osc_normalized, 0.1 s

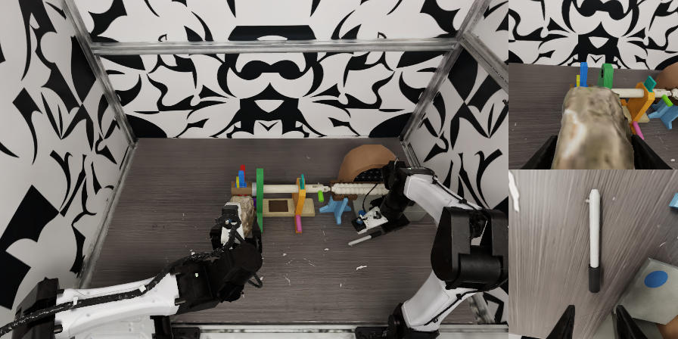R 307 -334 67, 1 -4 -100, 95 32 0, 38. L 232 95 237, 96 -11 -26, -9 -99 11, 67. Camera -126 59 882, 63 0 -78, 0 -100 0

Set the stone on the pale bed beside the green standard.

[0.000, 0.000, 0.000, 0.000, 0.000, 0.000, 0.15, -0.031, -0.046, -0.002, -0.007, 0.003, -0.011, -0.25]
